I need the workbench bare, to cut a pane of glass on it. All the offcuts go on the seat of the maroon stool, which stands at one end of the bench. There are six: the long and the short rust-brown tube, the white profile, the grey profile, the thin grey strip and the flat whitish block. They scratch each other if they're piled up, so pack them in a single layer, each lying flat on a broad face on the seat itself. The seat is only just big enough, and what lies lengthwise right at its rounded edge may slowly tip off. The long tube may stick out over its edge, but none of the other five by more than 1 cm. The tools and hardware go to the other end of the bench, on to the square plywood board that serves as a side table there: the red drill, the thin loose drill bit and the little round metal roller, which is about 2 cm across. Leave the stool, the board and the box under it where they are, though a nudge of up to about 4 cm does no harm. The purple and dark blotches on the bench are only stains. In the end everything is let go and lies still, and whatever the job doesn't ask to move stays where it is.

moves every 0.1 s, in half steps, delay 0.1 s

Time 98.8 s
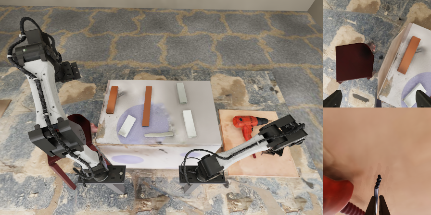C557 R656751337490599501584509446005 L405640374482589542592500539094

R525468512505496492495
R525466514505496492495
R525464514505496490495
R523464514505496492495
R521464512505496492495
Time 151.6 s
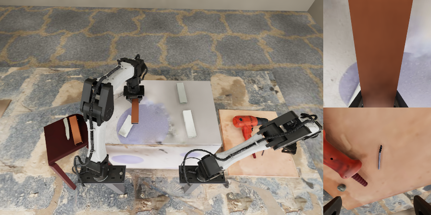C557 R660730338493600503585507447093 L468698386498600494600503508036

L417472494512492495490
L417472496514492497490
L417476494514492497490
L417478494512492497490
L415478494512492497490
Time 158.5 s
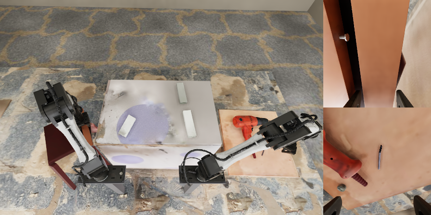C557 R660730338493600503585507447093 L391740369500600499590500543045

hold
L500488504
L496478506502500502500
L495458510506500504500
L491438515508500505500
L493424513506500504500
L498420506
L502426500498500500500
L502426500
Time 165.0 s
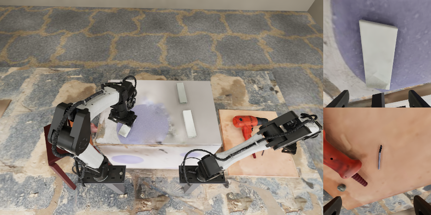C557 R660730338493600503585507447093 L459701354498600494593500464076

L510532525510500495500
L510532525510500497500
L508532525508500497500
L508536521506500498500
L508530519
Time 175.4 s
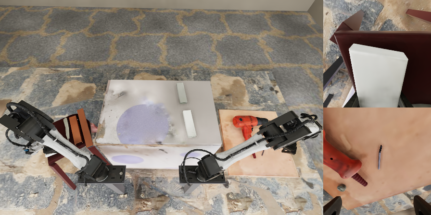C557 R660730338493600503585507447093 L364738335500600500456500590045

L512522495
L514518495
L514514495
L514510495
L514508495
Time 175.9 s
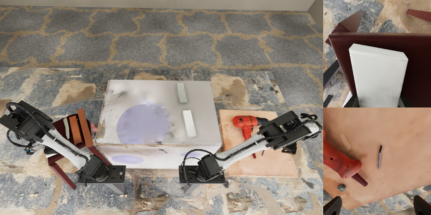C557 R660730338493600503585507447093 L364740335500600500456500590045

L515508493500504496520
L514506493500504496520
L510504495500504498519
L506502498
L504500498
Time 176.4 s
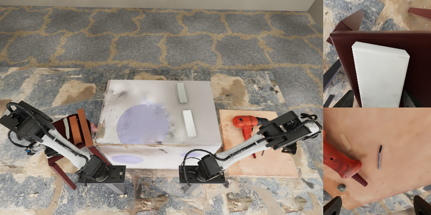C557 R660730338493600503585507447093 L365740334501600500457501590064

hold
hold
hold
hold
hold
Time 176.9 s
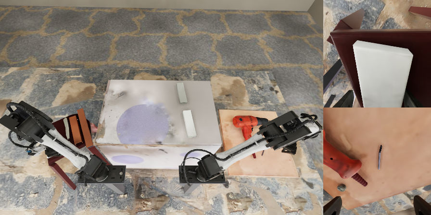C557 R660730338493600503585507447093 L366741334501600499458501591064

hold
L496488502
L492476505502500504500
L488458507503500508500
L483438509505500510500
L488428507502500506500
L500430502
L508436497498500496500
L508434499498500494500
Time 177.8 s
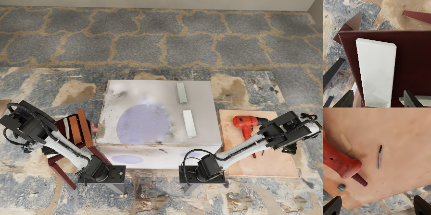C557 R660730338493600503585507447093 L365733334498600501458498591064

L508432505498502494500
L511430509498502494500
L528432528500508496500
L544432547500514498500
L555436564502520498509
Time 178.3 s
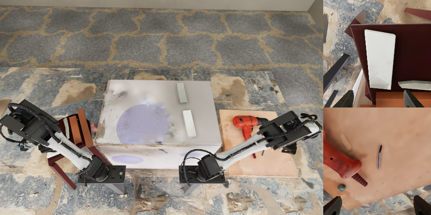C557 R660730338493600503585507447093 L367725335500600500460500592064

L562440572502520500509
L561444568504516500505
L559442566504514500500
L559442564504514500500
L561442564504514500500
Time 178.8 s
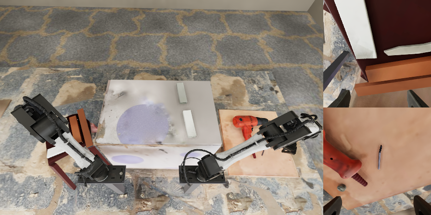C557 R660730338493600503585507447093 L378717348500600501477499597072

L561440566504514500500
L561438564504514502500
L563438561504514502500
L567438557504514502500
L568436555506514502500
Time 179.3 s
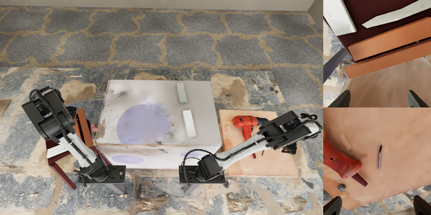C557 R660730338493600503585507447093 L390711360500600503492497600072

L570436551506516502500
L574438549506516502500
L578440546506518502500
L581446542504518502500
L585452536506520502500
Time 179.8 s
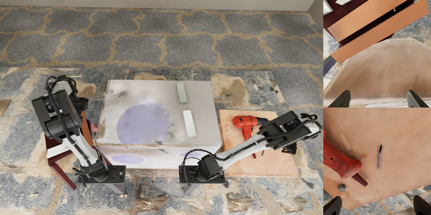C557 R660730338493600503585507447093 L404704370499600505508495600072

L586458529506520502500
L588462525506520504500
L590466519506520504500
L591470515506520504500
L591474509506520504500
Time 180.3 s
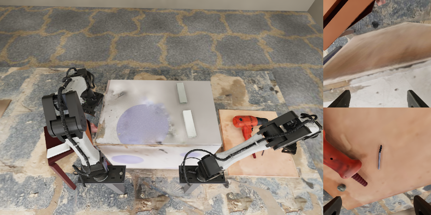C557 R660730338493600503585507447093 L422701377500600508527492596072

L589476503504518506500
L588480499504518506500
L586482497505518508500
L582482496507518508500
L580482496507518510500
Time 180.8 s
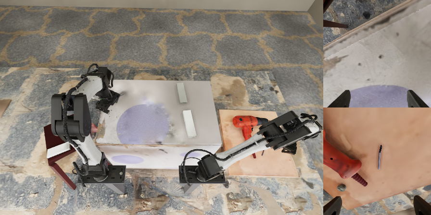C557 R660730338493600503585507447093 L441699378502599510545490589072

L578482496509518509500
L580480498509518511500
L580478500511518511500
L580478502513518511500
L581476506513518509500
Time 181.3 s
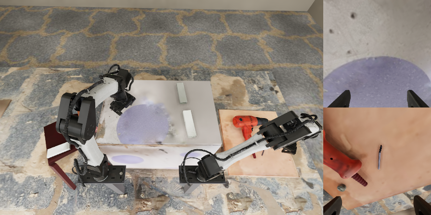C557 R660730338493600503585507447093 L459699375501599510561491578072

L581476510513516509500
L583476512513516509500
L585482506511516509500
L584486500509516511500
L582486498509516511500
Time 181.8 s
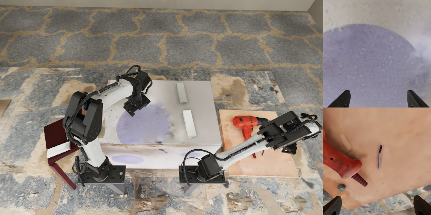C557 R660730338493600503585507447093 L477697374501599515574490566072

L582486496509518511500
L578486492509518513500
L577486488507516514500
L579486488507516514500
L579486486507516514500
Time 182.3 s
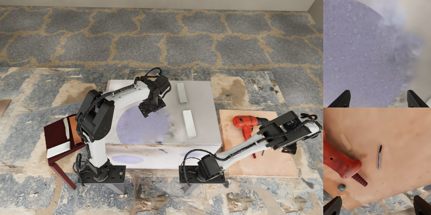C557 R660730338493600503585507447093 L496697371501598518585490552072

L577488484507518514500
L575488482507516514500
L575490482507518514500
L571490481507516515500
L569492481509516515500
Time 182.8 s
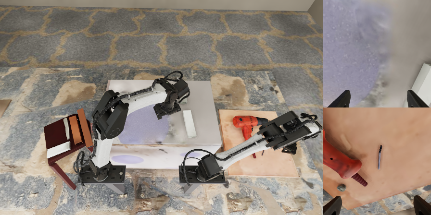C557 R660730338493600503585507447093 L514696368501598520592491537072

L563494481509516515500
L559494481507516515500
L553496484507514515500
L549496484507514515500
L545498483507514515500
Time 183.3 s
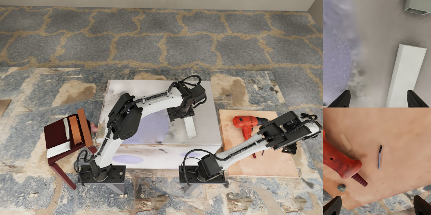C557 R660730338493600503585507447093 L529696364501597522596493526072

L539498483507514515500
L523498488507512514500
L515498489507510514500
L513496491507508514500
L520496494507508512500
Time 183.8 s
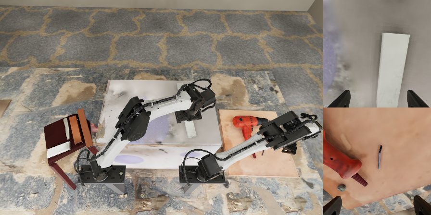C557 R660730338493600503585507447093 L537696362500597523598496519072

L515498493507508512500
L509500491505508512500
L507500491505508512500
L512498493507508512500
L513498491507508512500
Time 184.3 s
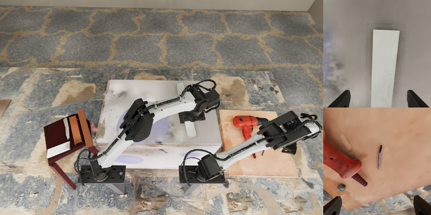C557 R660730338493600503585507447093 L541697361500597524599497515072

L509500491507506512500
L501500492507504512500
L496500496507504510500
L494498498507502510500
L496498498507502510500
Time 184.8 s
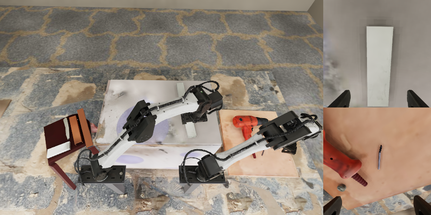C557 R660730338493600503585507447093 L543697360499597524599498513072

L496498498507502510500
L498498498505502508500
L498500498
hold
hold
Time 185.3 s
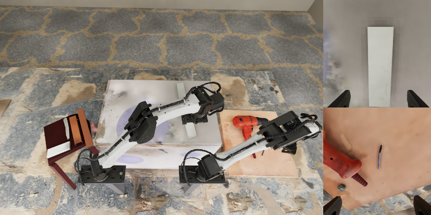C557 R660730338493600503585507447093 L543696360496596526599501512072

hold
hold
hold
L502514500
L502528502
L504546506
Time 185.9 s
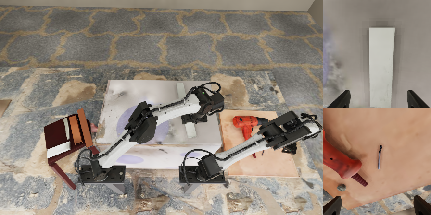C557 R660730338493600503585507447093 L542697360495596526599502512072

L507558508
L511550509
L511544513
L509540513502500494500
L507538512
